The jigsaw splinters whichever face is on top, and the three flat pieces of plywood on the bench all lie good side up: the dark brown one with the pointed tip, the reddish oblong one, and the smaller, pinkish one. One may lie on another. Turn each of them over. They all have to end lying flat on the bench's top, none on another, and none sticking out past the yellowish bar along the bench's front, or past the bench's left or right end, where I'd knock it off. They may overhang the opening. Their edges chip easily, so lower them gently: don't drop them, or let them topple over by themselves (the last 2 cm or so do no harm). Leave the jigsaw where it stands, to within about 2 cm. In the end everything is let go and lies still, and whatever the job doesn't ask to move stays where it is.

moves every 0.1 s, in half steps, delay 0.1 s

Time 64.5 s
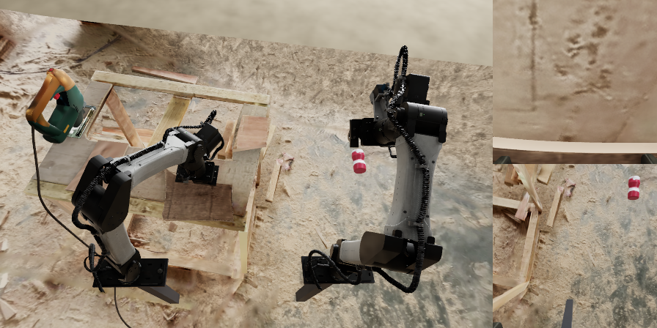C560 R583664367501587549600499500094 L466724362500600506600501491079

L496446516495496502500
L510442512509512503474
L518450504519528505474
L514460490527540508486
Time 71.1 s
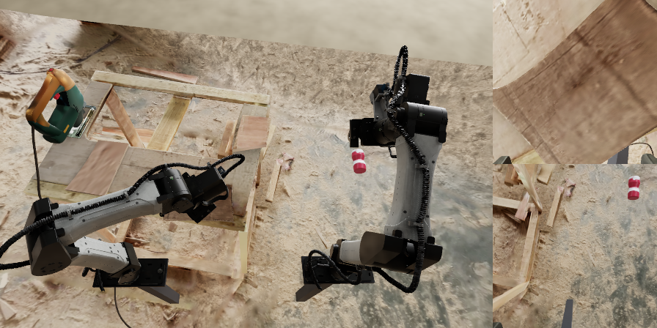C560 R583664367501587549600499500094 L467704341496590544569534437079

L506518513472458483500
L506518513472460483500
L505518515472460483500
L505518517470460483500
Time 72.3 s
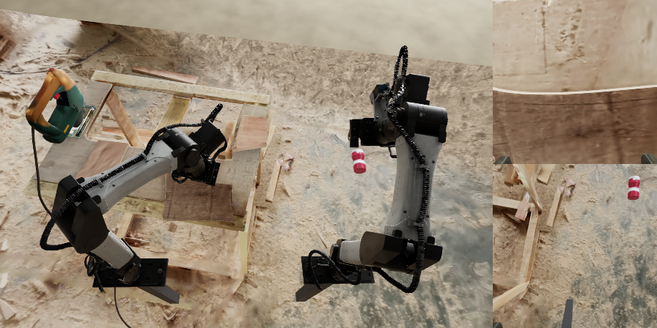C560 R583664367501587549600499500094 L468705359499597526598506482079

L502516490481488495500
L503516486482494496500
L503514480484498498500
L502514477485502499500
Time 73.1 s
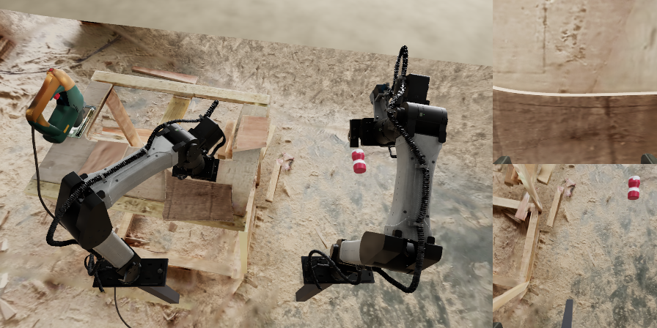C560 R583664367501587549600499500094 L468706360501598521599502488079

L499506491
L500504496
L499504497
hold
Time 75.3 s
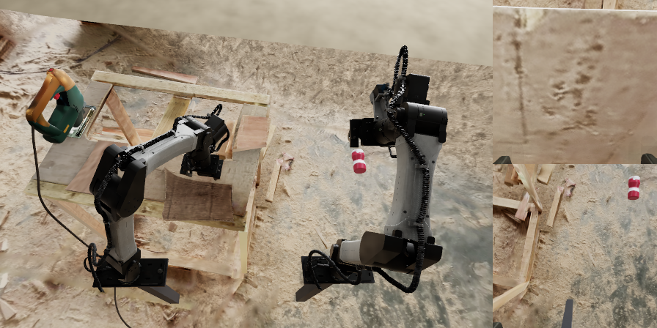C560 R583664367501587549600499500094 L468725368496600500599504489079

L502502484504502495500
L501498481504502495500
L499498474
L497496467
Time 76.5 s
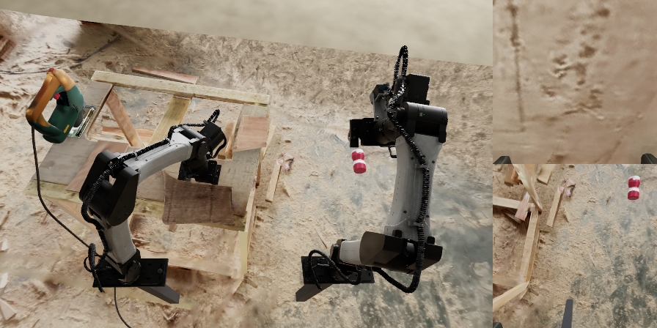C560 R583664367501587549600499500094 L468726364499600505599502489079

L492498463493500502500
L491500467493500502500
L493500467493502502500
L493500467493502502500
L493500467493502502500
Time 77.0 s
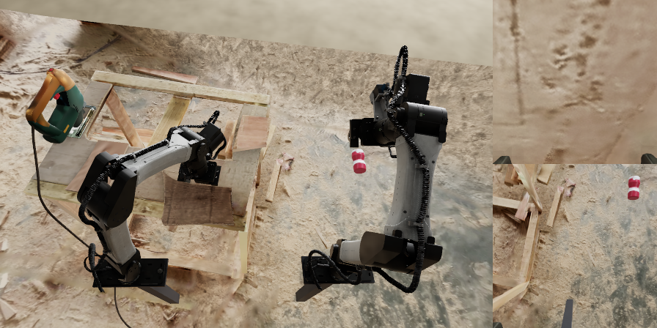C560 R583664367501587549600499500094 L467726363499600505599501489079

L493500472493500502500
L493500474493500502500
L493500478493500502500
L494500483493502502500
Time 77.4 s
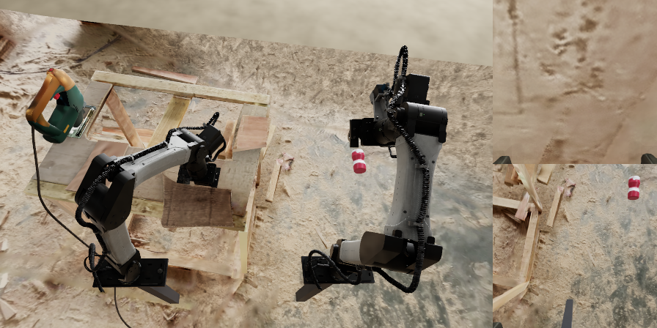C560 R583664367501587549600499500094 L467726361499600505599501489079

L494502487495502502500
L494502487495502502500
L495502490
L496500492
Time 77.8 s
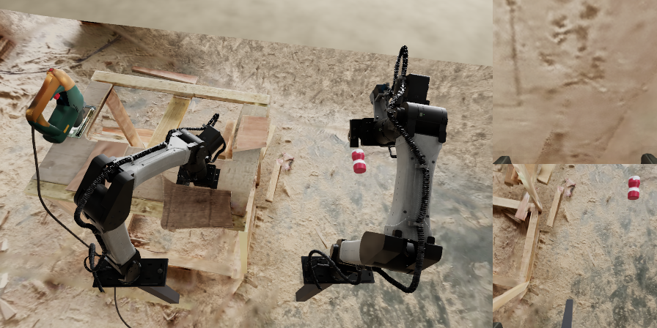C560 R583664367501587549600499500094 L467726360499600504599501489079

L497502497
hold
hold
hold
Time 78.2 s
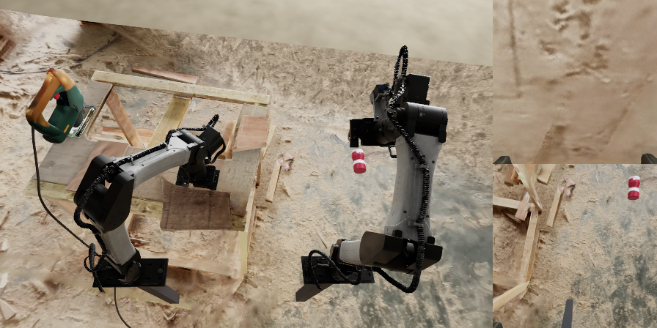C560 R583664367501587549600499500094 L467726359499600502599501489079

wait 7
L500492513
L502484522
L503460527
L507438533
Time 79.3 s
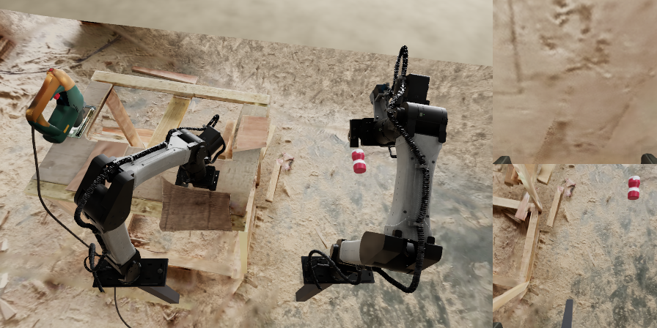C560 R583664367501587549600499500094 L466725358497600500599503487079

L512440513511512500474
L517452495518526503474
L514462480524536505486
L513456475530544505500
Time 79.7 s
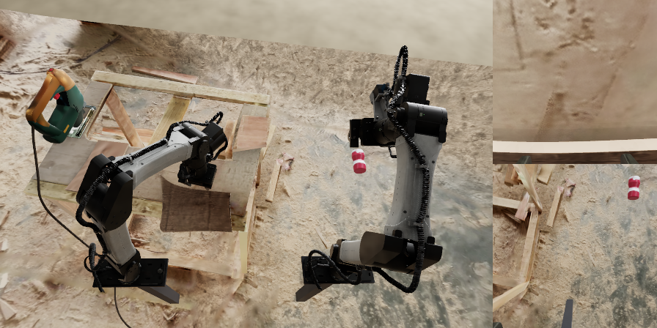C560 R583664367501587549600499500094 L467720355494600498597505478054

L507454481535544504500
L504456489537542503500
L503462491537542505500
L505464493537544503500
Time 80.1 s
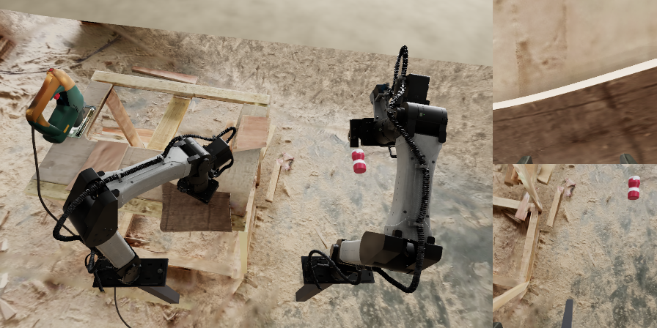C560 R583664367501587549600499500094 L467716345490599506588512454053

L504464495537544503500
L504464495538544501500
L507464498539544499500
L506466500539544499500
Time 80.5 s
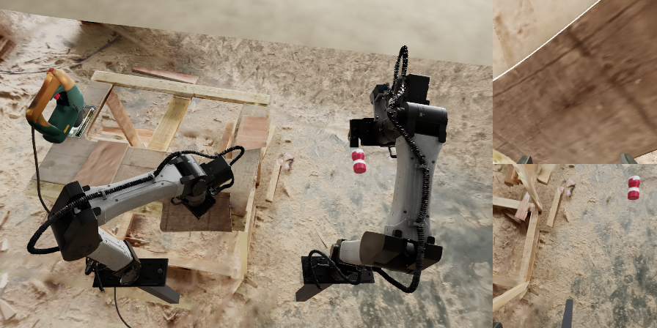C560 R583664367501587549600499500094 L465714337487598517572521434053

L507466503539542498500
L509468503539542498500
L511468506540542496500
L511468506541542494500
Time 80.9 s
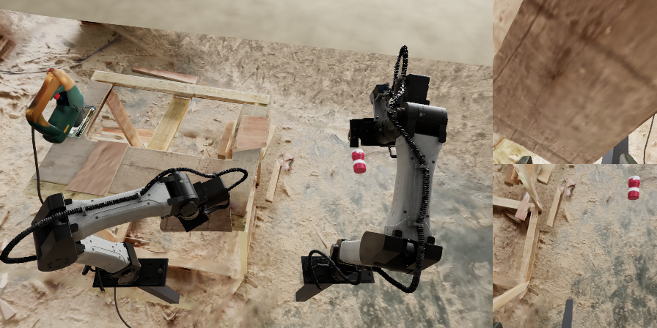C560 R583664367501587549600499500094 L462712330487595529550531419053

L512468509541542494500
L515468510540542491500
L517470511540542489500
L517472511540540489500
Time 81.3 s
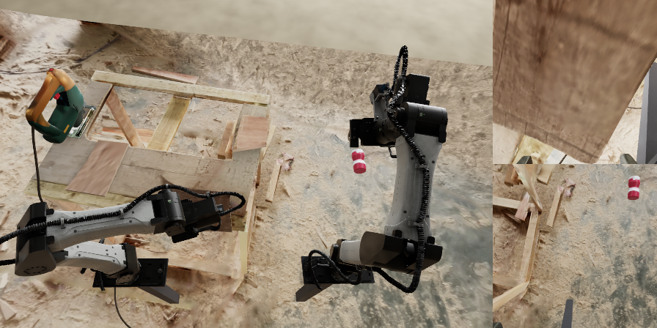C560 R583664367501587549600499500094 L458712325491591541525542413053

L519470511541540487500
L523470513539538487500
L529470519532526482500
L531472520530522481500
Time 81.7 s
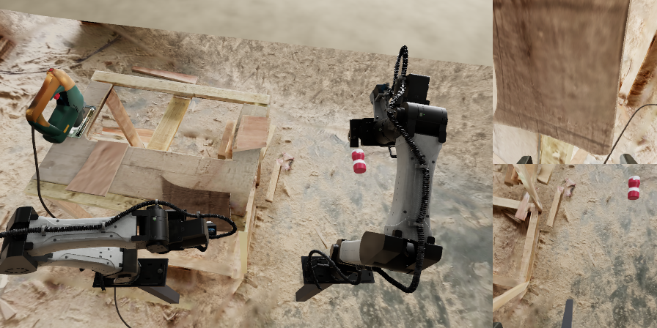C560 R583664367501587549600499500094 L455712322497586552500552414053

L530472517530522481500
L531474514531524480500
L532472512531524480500
L532474512531524480500
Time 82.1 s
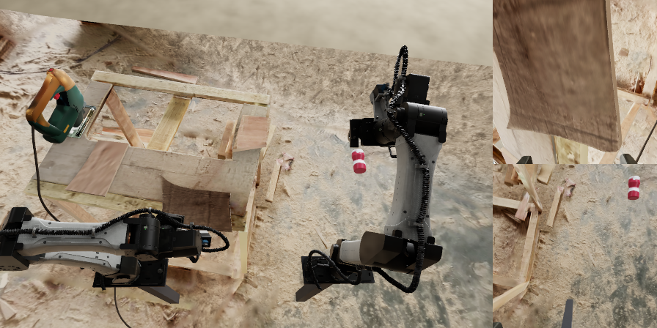C560 R583664367501587549600499500094 L453712321503581558484558420053

L532474512529522479500
L533472514524512475500
L538470518519504473500
L541470517513498471500
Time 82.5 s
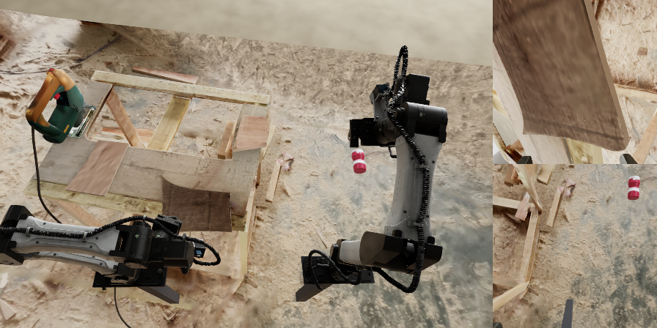C560 R583664367501587549600499500094 L451713321509577563471563428053

L541472517511496470500
L539472515511494470500
L539472515511494470500
L536476511509494471500
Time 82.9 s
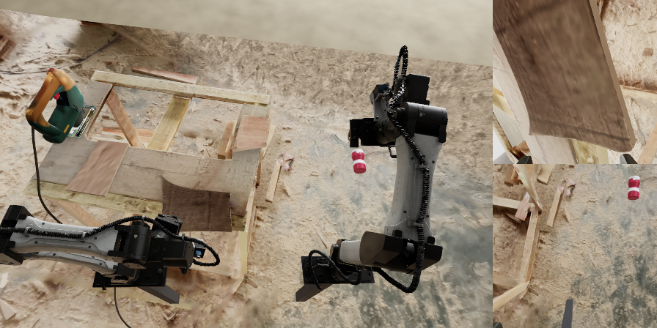C560 R583664367501587549600499500094 L452712321511575565471565430053

L533480510505494474500
L528484506503496480500
L521490501501496485500
L513494500499498491500
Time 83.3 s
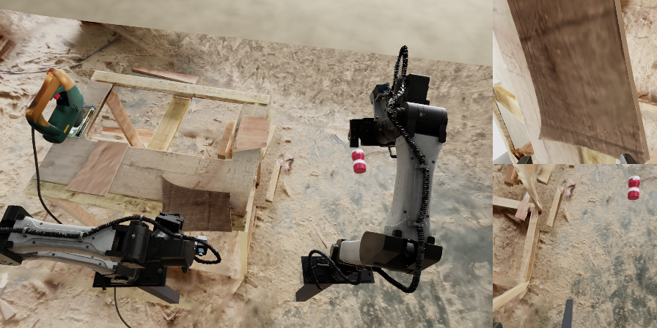C560 R583664367501587549600499500094 L455710323516572568477569432053

L507496498
L504498500
hold
hold
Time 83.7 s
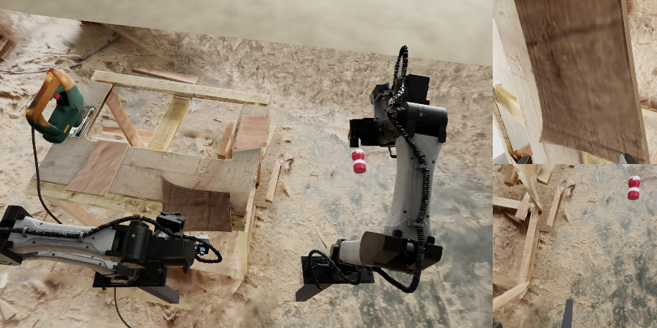C560 R583664367501587549600499500094 L457709323518571568480570432053

hold
hold
L510514497506498496500
L518530496514498490500
L517550494517496489500
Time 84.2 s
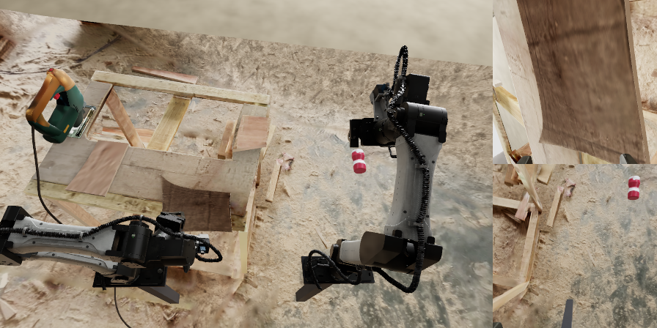C560 R583664367501587549600499500094 L457709323519570568482571432053

L511568493517494494500
L508570496519494490500
L507570498520494486500
L507554515520496486500
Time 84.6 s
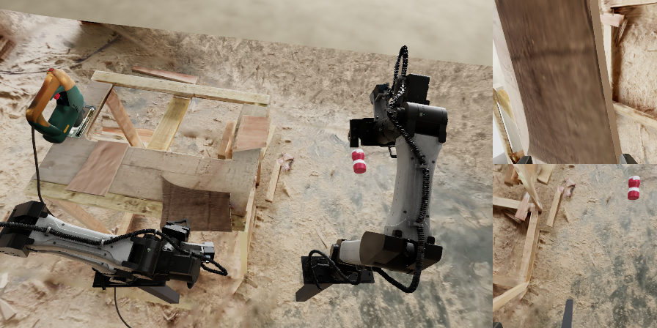C560 R583664367501587549600499500094 L460719321520565573483576437053

L512534530516496485500
L513522541517498489500
L509522546517502495500
L496512533514506507500
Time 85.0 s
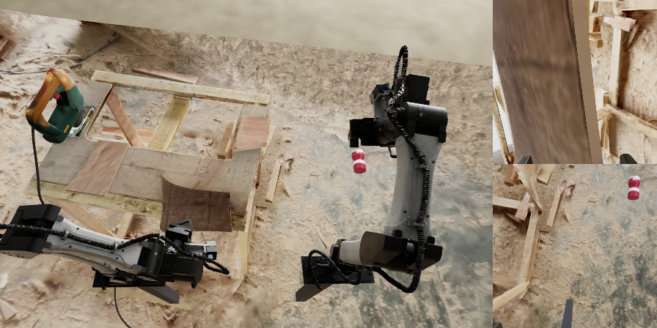C560 R583664367501587549600499500094 L461726325521559578490581442053

L487500523511506517500
L490482511510506514492
L485476505508504514492
L486458503508504512489
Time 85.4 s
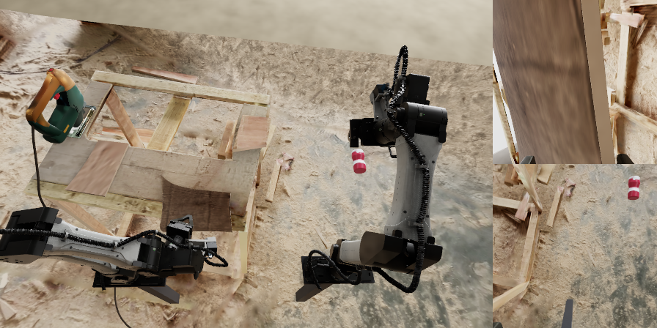C560 R583664367501587549600499500094 L460726328521557580487582444048

L488444504508502512492
L490434511512502509489
L491430514514500507493
L495430519518502504490
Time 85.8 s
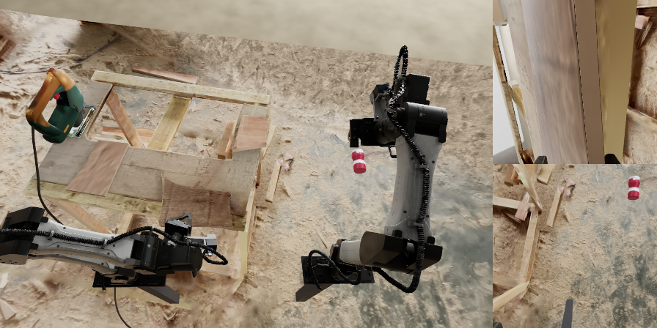C560 R583664367501587549600499500094 L461718328522556580488583445034

L497430525520500503493
L496444522518500504495
L495456519516500508500
L494476511512502509491
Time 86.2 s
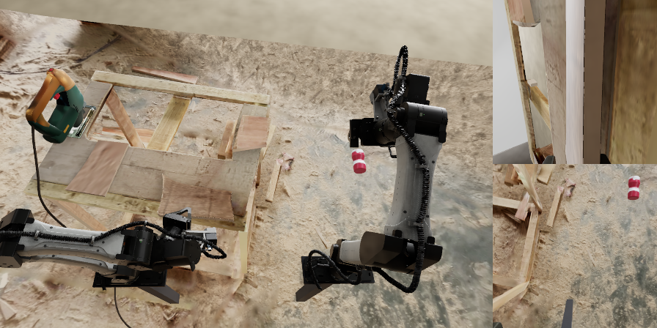C560 R583664367501587549600499500094 L462710331523551583490586450025

L491488507509500510492
L490494503508500507480
L491498501507500505484
L491500501507500505492
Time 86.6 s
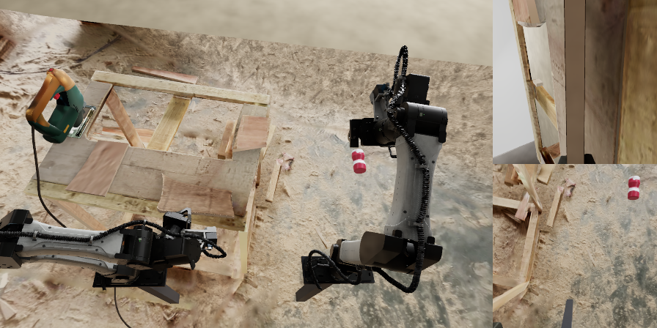C560 R583664367501587549600499500094 L462709331523550583488587451009

L491500501507498505493
L483494500505500510493
L475488499502500518493
L473452503500502517493
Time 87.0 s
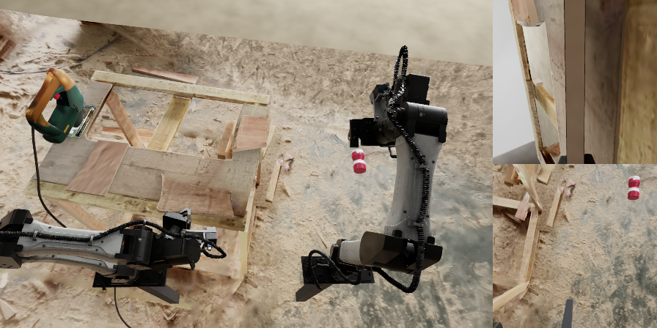C560 R583664367501587549600499500094 L462709331523550583487586451009

L476416508499502515493
L481390512498504510493
L483380517501504509493
L481386516502506511493
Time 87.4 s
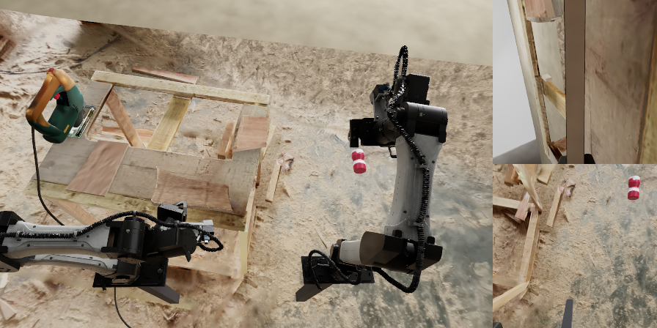C560 R583664367501587549600499500094 L460695333522552583487585450009

L482390515501506513493
L486404514502504511493
L493416514505504508493
L497430514506502507493
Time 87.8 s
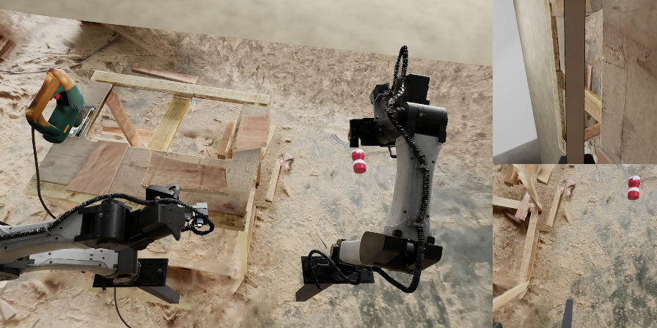C560 R583664367501587549600499500094 L459676336523550583489586451009

L501434513507502505493
L503454510495480466493
L502472505484460428493
L501492503476444399493
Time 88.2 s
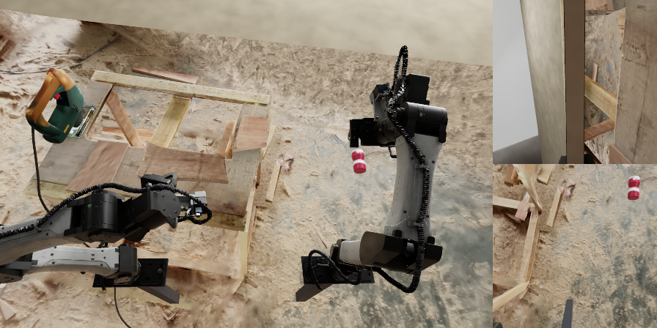C560 R583664367501587549600499500094 L459667338522549584496587451009

L502494501472434381493
L502492501469428371493
L502492501467426366493
L502492501467424364493
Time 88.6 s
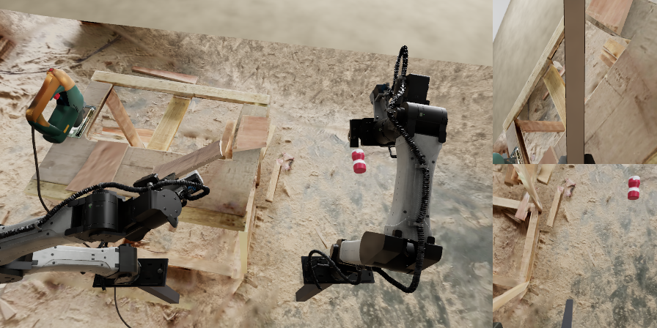C560 R583664367501587549600499500094 L459667338521549584554566448009

L502492501468424362493
L502492501466422362493
L502492501466422362493
L502492501468422362493
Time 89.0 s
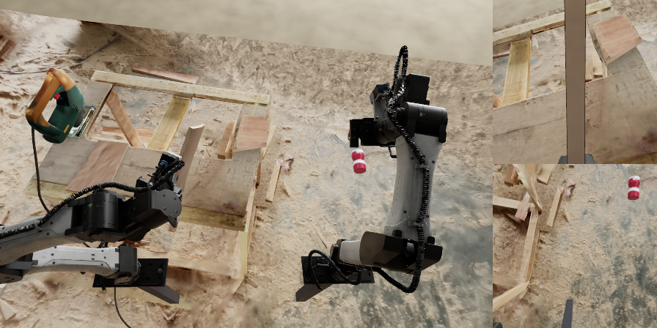C560 R583664367501587549600499500094 L459666338521550584595509470009

L502492501467422364493
L502492501467424364493
L502492501467424364493
L496514518473436388493
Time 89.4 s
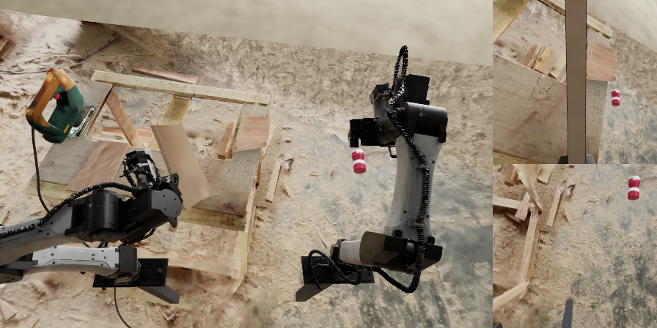C560 R583664367501587549600499500094 L459666338521550584584447510009

L489540534477448413493
L493538531487468444493
L498542533491480450493
L507538539497484445493
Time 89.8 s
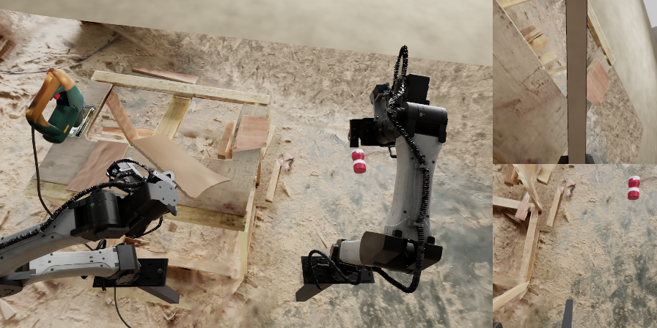C560 R583664367501587549600499500094 L454672343516552584552424538009

L491550546499480451493
L485548541503482458493
L491536535505486463493
L487532536509486463493
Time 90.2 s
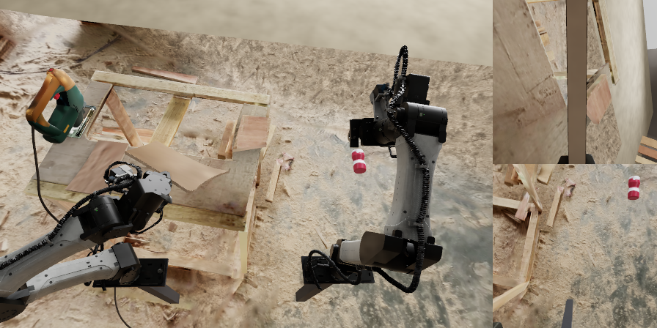C560 R583664367501587549600499500094 L448684349512554584533419548009

L482532538514486463493
L484528537515488465493
L487520529515490471493
L495508524515494476493
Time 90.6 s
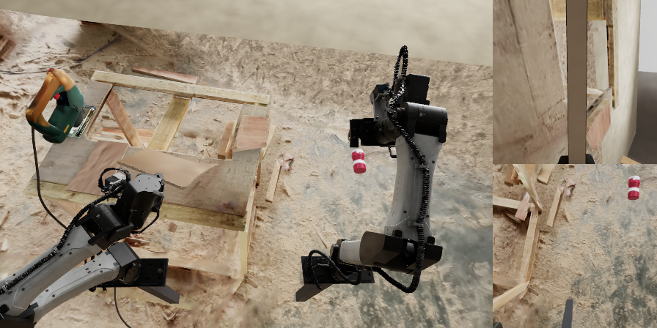C560 R583664367501587549600499500094 L440694353506553585517416551009

L495504519514496480493
L503494516515498482493
L503494514514500486493
L505494515514500486493
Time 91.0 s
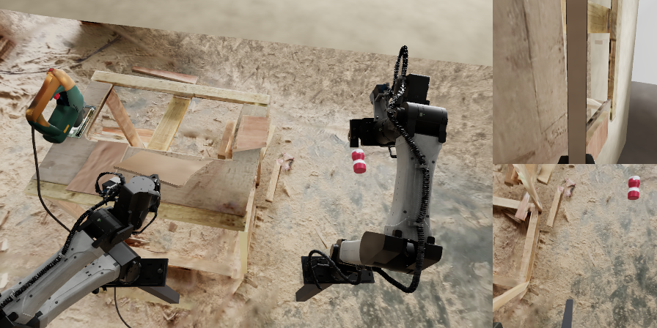C560 R583664367501587549600499500094 L436698354504552586511415551009

L501496515513498488493
L501494513513498488493
L503492514513500488493
L503492514513500488493
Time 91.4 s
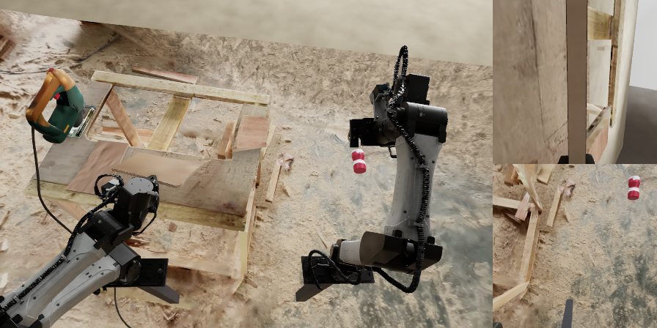C560 R583664367501587549600499500094 L434700355501551586508414551009

L503492514513500488493
L508490514512502490493
L512486513512504490493
L515482512512504490493
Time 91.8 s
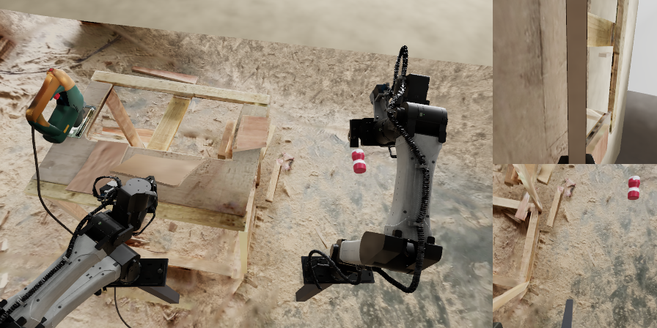C560 R583664367501587549600499500094 L432702355499551586506414551009

L515482512512504490493
L515482512512504492493
L515482512512504492493
L513482511512504492493
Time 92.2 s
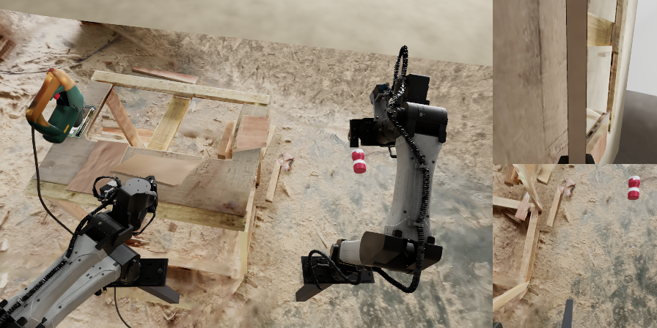C560 R583664367501587549600499500094 L432702355500551586505414551009

L512484509511504493493
L508486507508502495493
L505492504
L504496501
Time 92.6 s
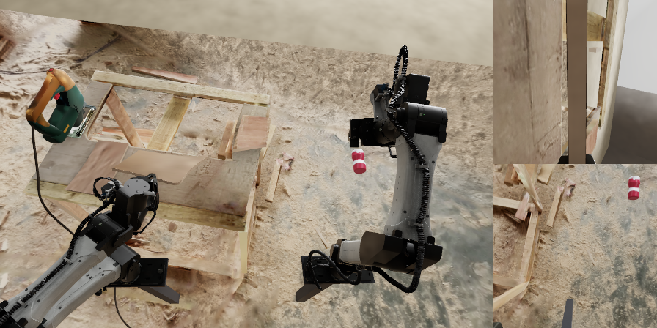C560 R583664367501587549600499500094 L433700357503547588502412547009

hold
hold
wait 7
L492506505508494501493
L486510510517488500493
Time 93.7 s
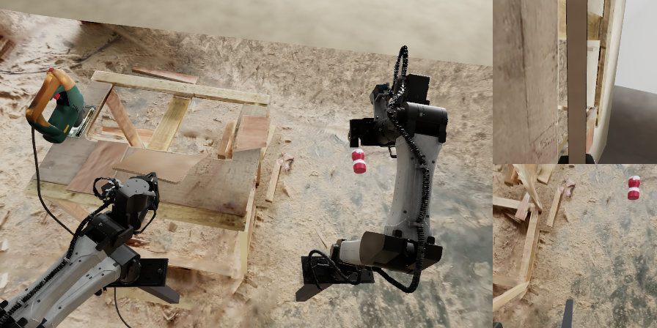C560 R583664367501587549600499500094 L434700357503546589502411546009

L486522508517490500493
L490522505518492498493
L494514504516496497493
L499512504513498499493
